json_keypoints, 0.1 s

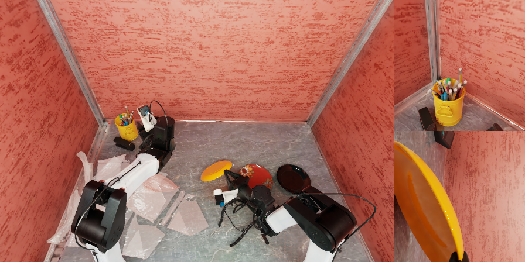R 364 -69 113, 83 55 -9, 7 6 100, 3. L 508 264 259, 80 58 -15, 60 -80 7, 44. Camera -64 66 870, 65 -1 -76, 0 -100 2
{"right": {"points": [264.3, -134.9, 123.3, 363.2, -69.6, 101.0, 364.8, -68.3, 124.1]}, "left": {"points": [412.4, 194.0, 277.9, 527.2, 238.5, 261.8, 488.9, 289.6, 257.0]}}

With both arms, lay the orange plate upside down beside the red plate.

{"right": {"points": [263.7, -134.0, 121.2, 361.0, -66.8, 98.6, 362.6, -65.5, 118.5]}, "left": {"points": [433.9, 208.7, 255.2, 535.9, 267.4, 215.4, 488.3, 310.6, 209.5]}}
